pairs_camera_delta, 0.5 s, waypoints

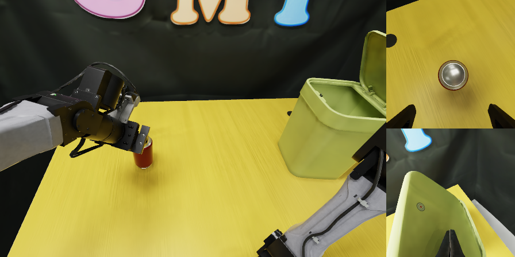R 531 -158 450, 13 -27 95, 93 36 -3, 0. L -173 22 535, 10 18 98, 96 24 -14, 91. Camera 568, 8 -74 -67

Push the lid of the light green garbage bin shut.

R: position x=-90 y=+13 z=+70 rotation rx=-16.2 ry=+11.5 rz=+7.2 | L: position x=+0 y=+0 z=+0 rotation rx=+0.0 ry=+0.0 rz=+0.0 grip=+1
